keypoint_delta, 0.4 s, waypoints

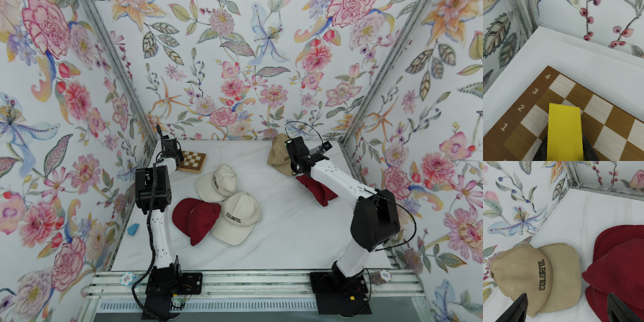R 296 669 577, 48 56 68, 56 40 -73, 70. L -372 821 720, -33 62 71, 91 1 42, 23. Camera 877, 0 77 64, 100 0 0

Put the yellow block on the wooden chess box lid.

R500500499497497504502501497 L499506507479497492521498511
